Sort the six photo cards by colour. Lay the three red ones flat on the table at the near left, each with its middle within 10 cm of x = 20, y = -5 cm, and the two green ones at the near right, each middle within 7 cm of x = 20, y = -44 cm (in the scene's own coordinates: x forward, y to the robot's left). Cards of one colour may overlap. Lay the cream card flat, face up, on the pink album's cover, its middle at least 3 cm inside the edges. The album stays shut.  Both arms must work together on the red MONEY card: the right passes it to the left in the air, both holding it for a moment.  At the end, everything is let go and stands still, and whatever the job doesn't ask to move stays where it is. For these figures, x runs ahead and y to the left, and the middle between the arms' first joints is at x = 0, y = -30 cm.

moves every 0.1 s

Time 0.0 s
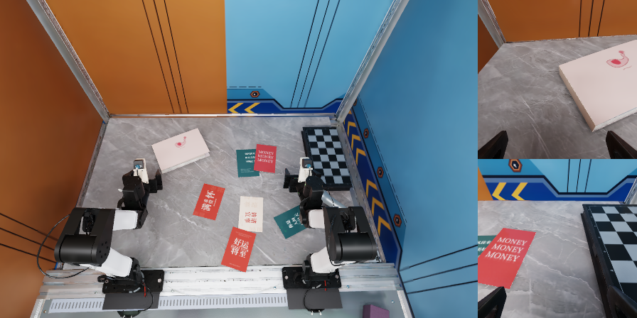C558 R564726383495535594600500505094 L411727380486537592599511510094

R491499505496501499500 L509499493499501500500
R481497510492501498500 L519497486497503500500
R471496517488502497500 L528498477495504500500
R470493520487504497500 L531499473494503499500
R472499518484507497500 L529506470492502500500
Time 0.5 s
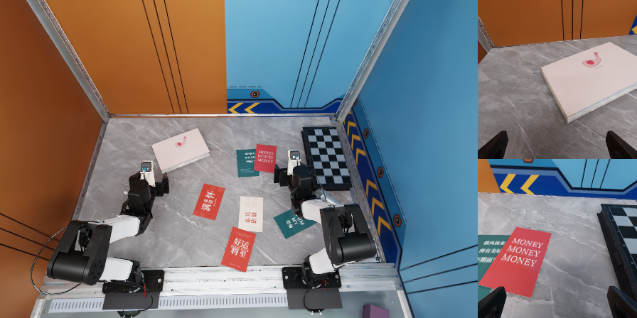C558 R552724389494544590600497508094 L422723375494537593599511502094

R474507515481508496500 L527512468490501500500
R475515513479508496500 L525514467489500501500
R475519511477508495500 L525513468489500501500
R476520510478508495500 L524512468489500502500
R475518510478508495500 L522513468489499502500
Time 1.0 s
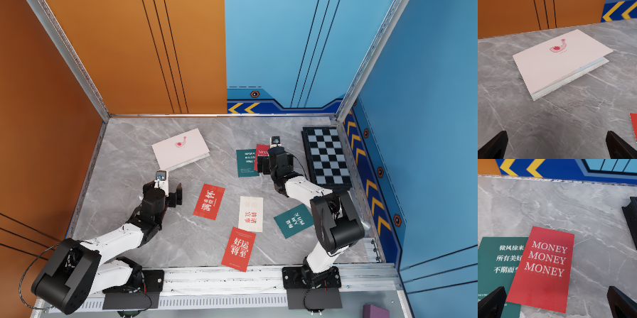C558 R538725397499562579600494506094 L437725364502544590599510493094

R478523508479508495500 L522511469490499503500
R480527506479508495500 L522508470491499503500
R491531499483507495500 L523504473492498502500
R500532494487506496500 L523500474493498502500
R506522492492505497500 L523500475494498502500
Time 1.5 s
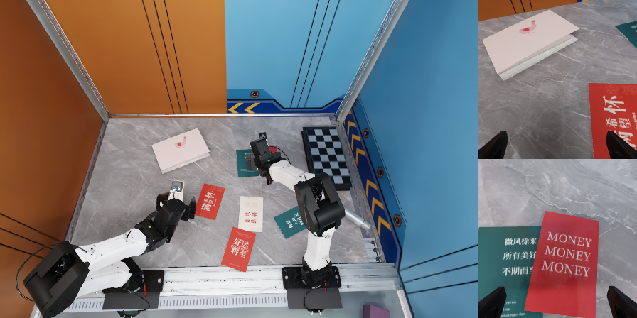C558 R530734400505576565599490503094 L452727353508553584598510484094

R506511496496504498500 L522501474494498502500
R504503499499503498500 L522502474494498503500
R503501501500503499500 L522503474494498504500
R503501501 L522503475494498504500
R503501501 L521503475494498504500
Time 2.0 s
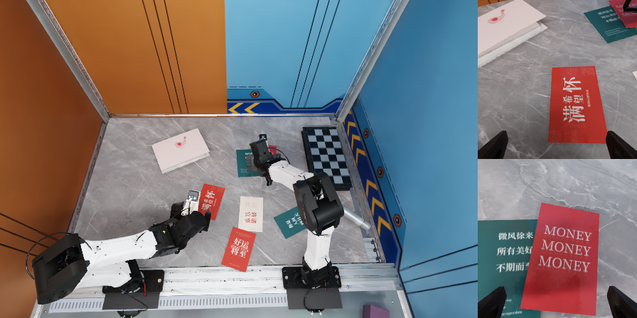C558 R531736399507577563599490502094 L466727342514559579597509476094

R502501501 L521503475494498504500
L521502475495498505500
L522502475495498505500
R500498501 L522502475496499505500
R499498501 L521503476496499505500
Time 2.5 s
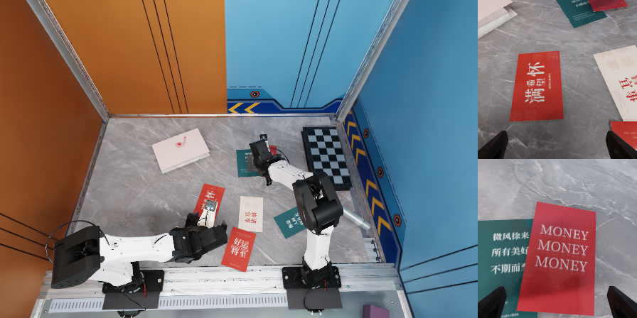C558 R531736399509577563599489500094 L481728331517566573595508470094

L521503476496500506500
L521503476496500506500
L522503476496500506500
L522504475496501506500
L523505475496501506500
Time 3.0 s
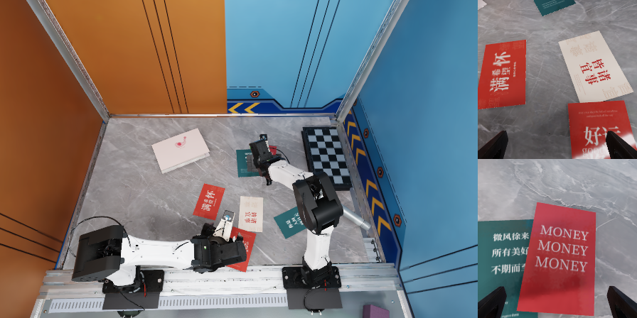C558 R531736399509577563599489500094 L495729321520570569593507465094

L523506475495502507500
L522508475495502507500
L512507482496501507500
L508508485497501506500
L506508488497501505500
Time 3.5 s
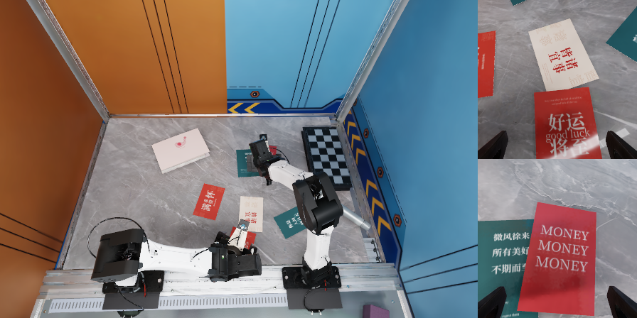C558 R531736399509577563599489500094 L505730313522574564592507461094

L509508488498501504500
L509508489498501504500
L505506492499500504500
L500508495499500505500
L495509497499500506500
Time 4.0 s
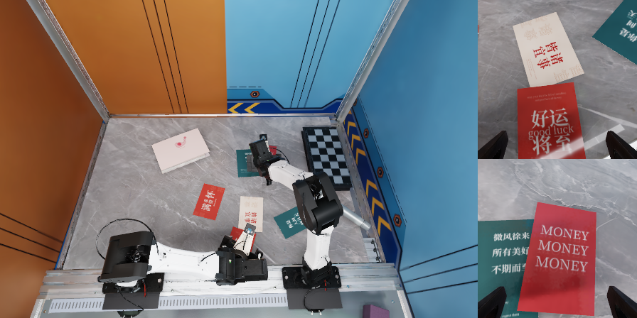C558 R531736399509577563599489500094 L510732310523575562591506459094

L493512498500500506500
L493513498500500506500
L493514498500500506500
L492514498500500506500
L491512498500500506500
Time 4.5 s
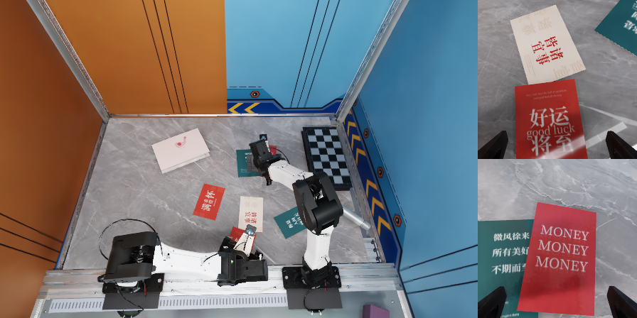C558 R531736399509577563599489500094 L510735310522576561591507459094

L491509499500500506500
L491509499500500506500
L491509499500500506500
L491508499501500506500
L492507499501500505500
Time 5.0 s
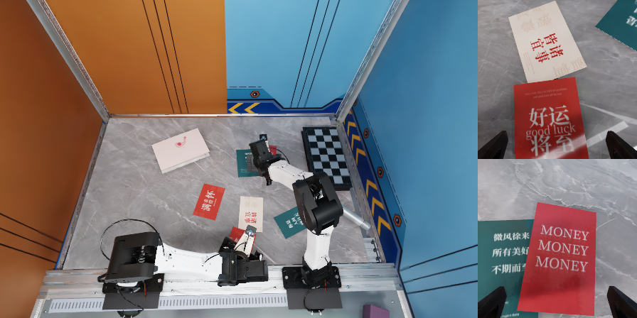C558 R531736399509577563599489500094 L509736309521577561591508459094

L493504500501500504500
L494502501
L496501501
L497500501
hold
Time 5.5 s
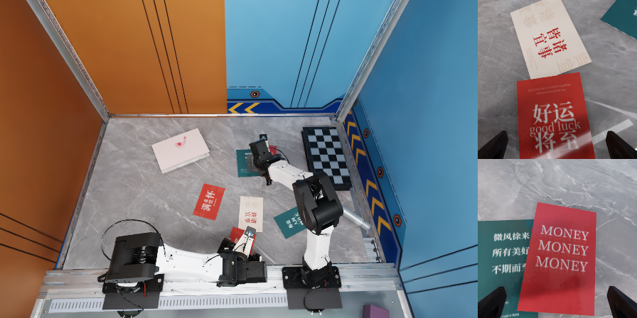C558 R531736399509577563599489500094 L508737309518577561590511459094

hold
hold
hold
L501499501
hold
hold
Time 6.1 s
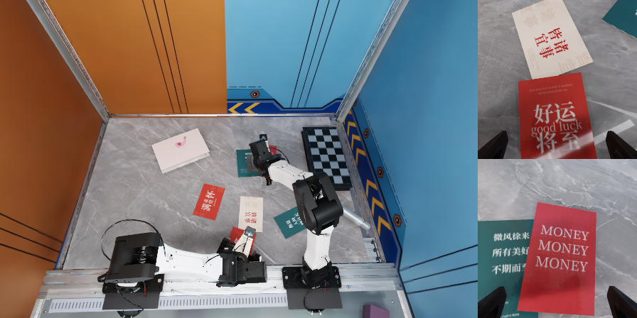C558 R531736399509577563599489500094 L508737309518577561590512459094

R499506500500497500500 L502506501501502501500
R498512500500493500500 L503513501501505503500
R498516499500494500500 L503516501501505503500
R500520497499495500500 L504515501500504502500
R501522497 L506510501
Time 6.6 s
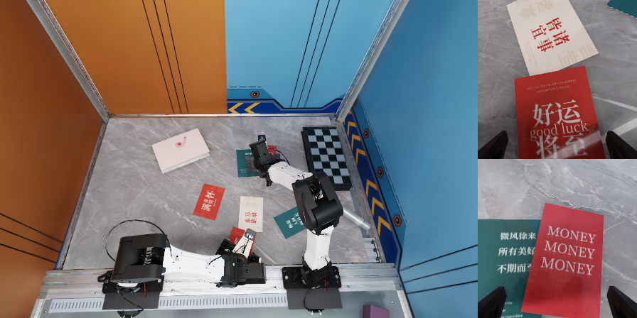C558 R530737400505576564599490505094 L507742309516577562589516457094

R501523498 L506507501
R502525497 L505507501
R503525496 L504508501
R504523495 L504508501
R503522496 L504508501
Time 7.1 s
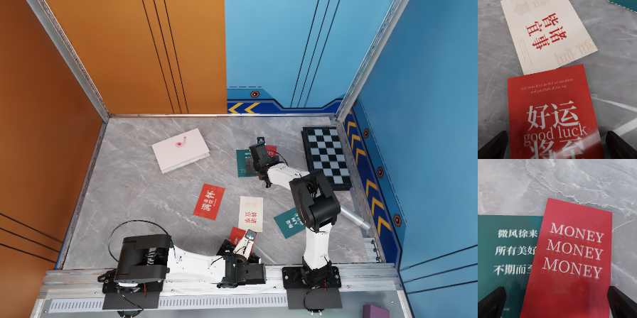C558 R529741400504576565599490506094 L507744309518577562589515456094

R503519495 L501505501
R504516496 L497504502
R506515495 L494504502
R508514494 L491504502
R510515493 L489503501498502502500
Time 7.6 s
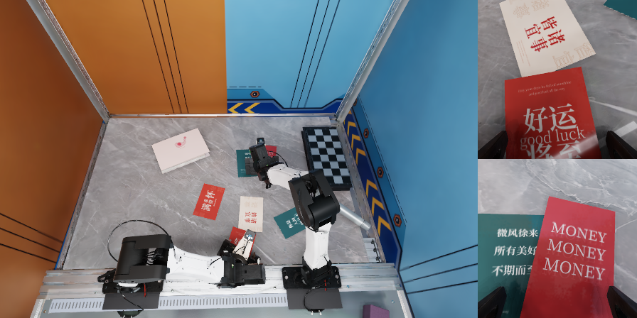C558 R529742400503576565599490506094 L508744310520575563589512457094

R512514493498499499500 L486503502498502503500
R513510495 L485503502498502504500
R512507496499498499500 L485503503498502504500
R512504496499497499500 L488503502498502504500
R513504494498497499500 L490503502498502504500
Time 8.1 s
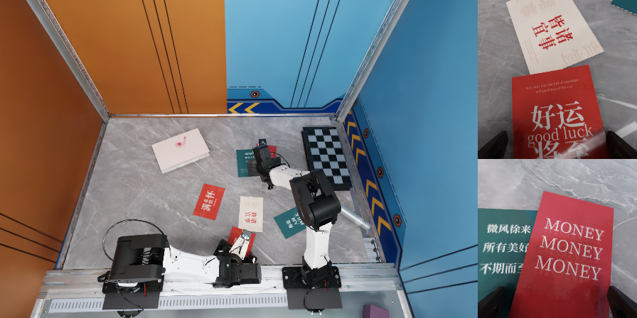C558 R531744400502576565599491508094 L505744310521575563589512456094

R513503493498498499500 L492503501497501504500
R511503493498498499500 L492503501497501504500
R509503493 L492504501496497500500
R508503493 L492505501495492497500
R509504493498504503500 L492506501494488493500
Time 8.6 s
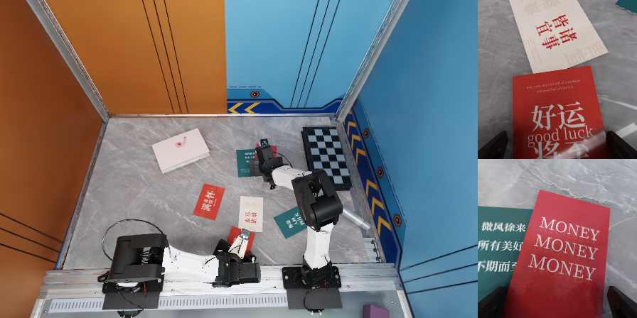C558 R533744400501576564599491510094 L504745311520575563591510459094

R509506493499509507500 L494507500493486491500
R509507493499514511500 L495506500494489493500
R509507494499516513500 L497504500495493496500
R508506494499513510500 L498503499496496498500
R507505495499509507500 L499503499497498499500
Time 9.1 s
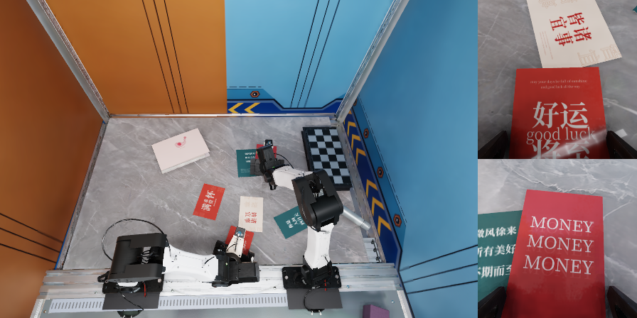C558 R534745399501577564600501498094 L503746311519575563595503468094

R506504495499505504500 L499503499497499499500
R506504495499503502500 L500503499
R506504495499503502500 L500502499
R506504495 L500502499
R505502497 L499502499
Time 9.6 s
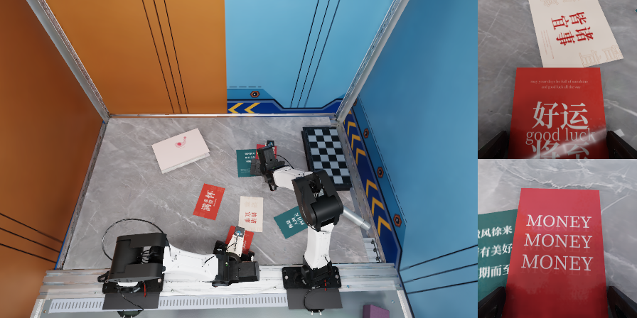C558 R534745399501577564600503494094 L503746311519576562595501469094

R504501497 L499502498
R503501498 L499502498
R501502498 L499502498
R501502498 L499501498
R501501498
R500501498
R500502499
R500502499
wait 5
R500501499499499499495 L499501500500500501495
R500501499499499499495 L499501500500500501495
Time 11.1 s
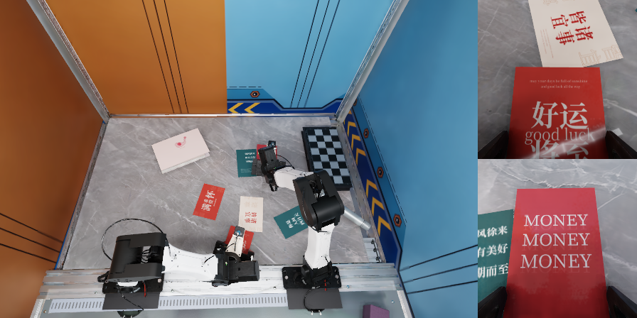C558 R535745399502577564600504493092 L503746311519576561595500469092

R500501499500499500490 L499501501500500501490
R499501499500499500490 L498501500500500501490
R499501499500499500490 L499501500500500501490
R499501499500499500495 L499501500500500501495
R499501499500500500495 L498501501500500501495
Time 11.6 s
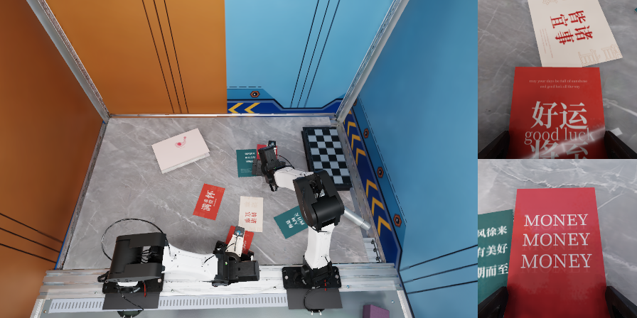C558 R535745399502577564600504493090 L503746311520577561595500469090

R499493499500500500495 L499494500500500501495
R500486499500500500505 L499488500500500501505
R500477499 L499480500
R499468501 L501472501
R498469505 L506473501501499497500
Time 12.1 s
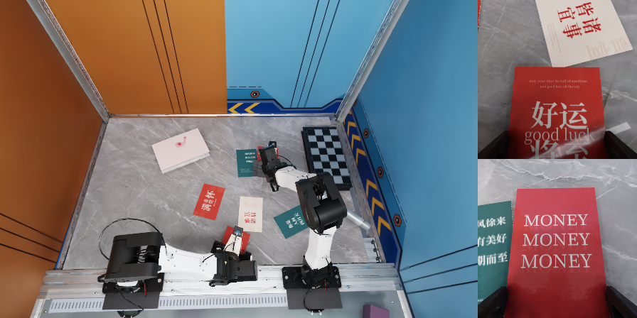C558 R536743396502580560600502493090 L499745310514579559594507468090

R497472510504500501500 L512474503502499494500
R497478511505500501500 L517477504503499491500
R497482511505500501500 L519478505504498490500
R494476509505494501500 L528467506504502481500
R491470508506487501500 L536457507504505474500
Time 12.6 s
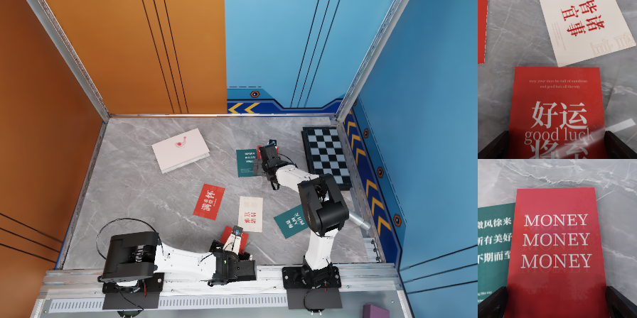C558 R536740395501580559600502496090 L499742309515580558594507466090

R486468503506480501500 L526452510505511472500
R482470499506476501500 L510457513505515475500
R480478493504475500500 L491470513505517484500
R480487489502475499500 L484477512506518490500
R484492490501479499500 L492481508505516493500
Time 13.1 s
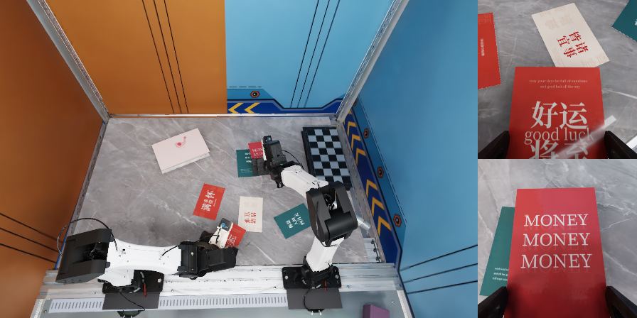C558 R530732393484578561598503522090 L492733313536575555587495450090

R485493490501480499500 L488486507505516496500
R484492490502480500500 L484489507504516498500
R486492490502481500500 L481492506504515498500
R483491489502479500500 L479490507504517497500
R481490487502476500500 L476490508504520497500
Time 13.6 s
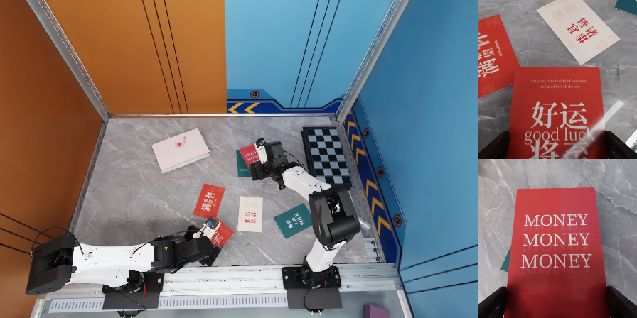C558 R525730389471579555590503543090 L479733315543576549576498435090

R479490485503474500500 L472490510505522497500
R477489483503472500500 L472489509506524497500
R477490483503472501500 L473492506505526499500
R476491482502471501500 L471496503505527500500
R480491487503478501500 L483497499504523500500
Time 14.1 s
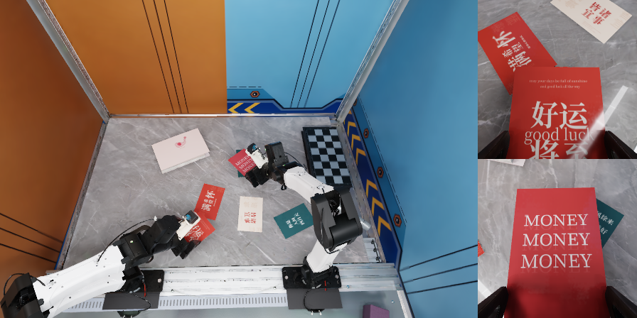C558 R519730382457579543573503568090 L462732320550575542563501423090

R480489489503479501500 L484502493501524501500
R479486491504479502500 L482503490499525501500
R481485494504481502500 L481504494499521500500
R478486491504478503500 L480500497502524498500
R476488487503475502500 L481498498504528496500
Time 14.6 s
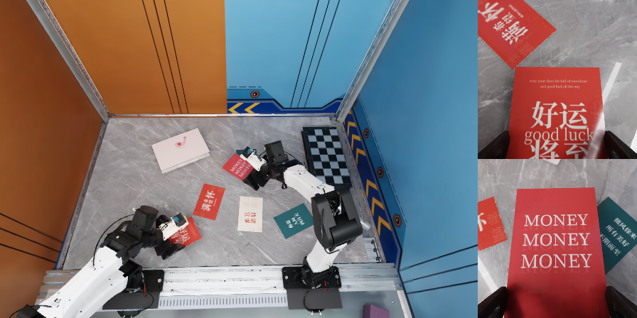C558 R515728378449579534557502582090 L449737318552581526548498412090

R473489484503472502500 L477500503505529495500
R471491482502470502500 L479498506507531493500
R472495481501470502500 L486497508510531492500
R473499479499470501500 L490498509513528493500
R474500477499470501500 L495500514516523495500
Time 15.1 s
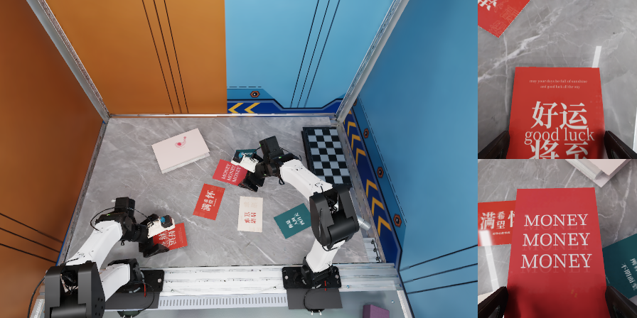C558 R507724373440578518528499596090 L438742317559580507525490404090

R474499477499470501500 L496500520518518496500
R481500482499477502500 L498498521516511497500
R483501483498481502500 L498498524515506498500
R485502483498485502500 L499497524515503499500
R485502487498488502500 L499498522512501498500
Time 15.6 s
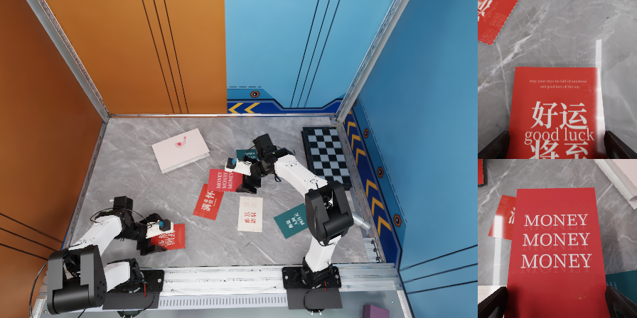C558 R502723367438578504504498600090 L437744319561579507512499401090

R487502491498491502500 L500499520510500498500
R491502496498494502500 L500500517508500498500
R493502497498496502500 L501499512505500498500
R493502498498497502500 L502499506503500497500
R493502498498497502500 L503498503501499497500
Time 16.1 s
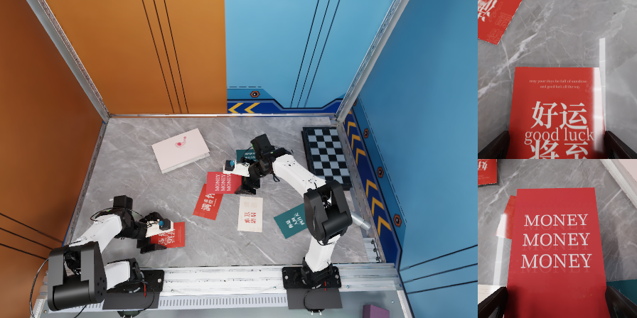C558 R501723365438578501500499600090 L437745320561579508511502401090

R494502498498498502500 L503498500500499497500
R496501498 L504498497498499497500
R498500499 L504498498498499497500
L503498500499499497500
L503498502500499497500
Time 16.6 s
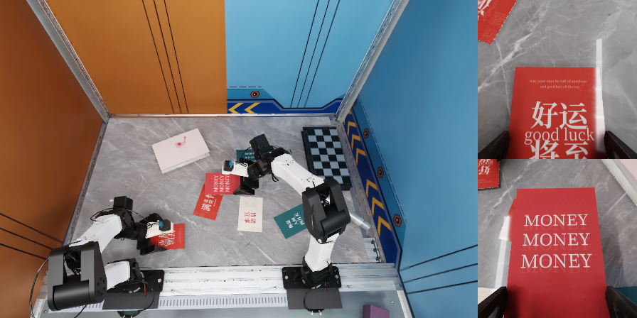C558 R500723365436577499498500600090 L437745319561579506511499401090

L503498503501499497514
L503498504501499497505
L503498504502499497500
L502498504
L501499504
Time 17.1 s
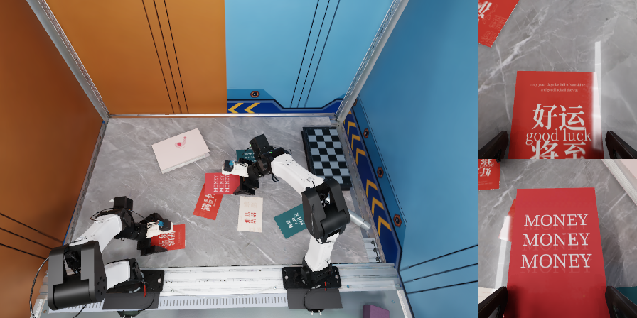C558 R500723365436577498498500600090 L438744319563577506511498401094

L500499504
L500500503
L500500502
hold
hold
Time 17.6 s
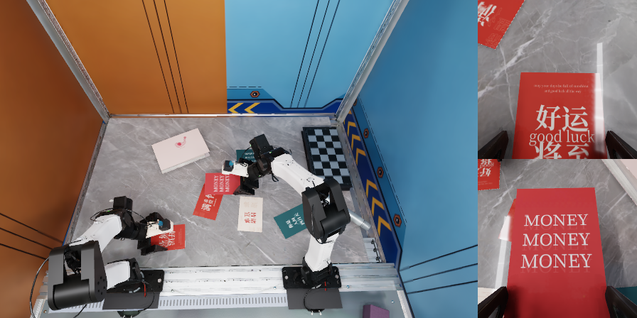C558 R500723365436577498498500600090 L438744319564577507511500401094

hold
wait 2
L500489500
L500478500
L506469507498500500500
L511465513497501499500
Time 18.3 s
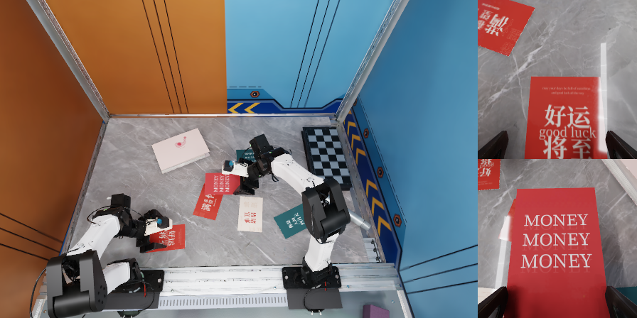C558 R500723365436577498498500600090 L438738322563577510511503401094

L518469519495501498500
L521473523495501497500
L523477524494500497500
L524478525494499497500
L525479526494499498500
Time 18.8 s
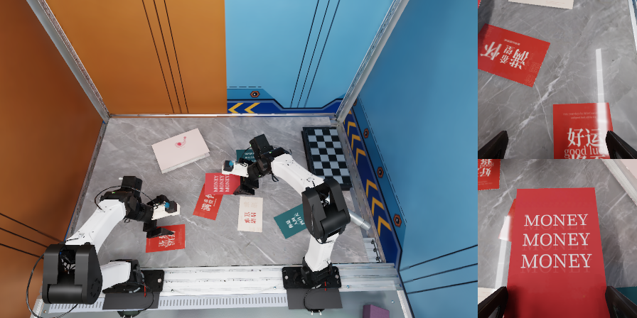C558 R500723365436577498498500600090 L446729330565576504507499400094

L525479528494499498500
L525480531495499498500
L525480531496499497500
L525481531497499497500
L526482531497500497500
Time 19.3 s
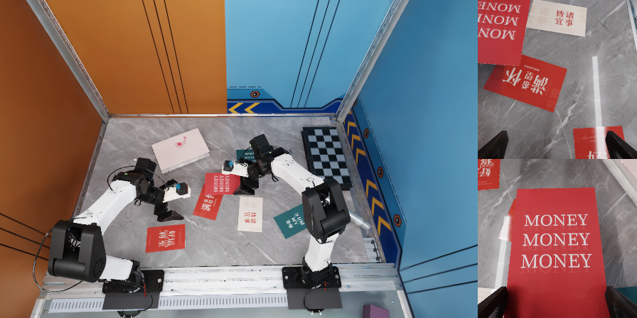C558 R500723365436577499498500600090 L456722342567574500506494400094

L527482531497500498500
L527482531497500498500
L527483530496500498500
L527484530496500498500
L527486529496501498500
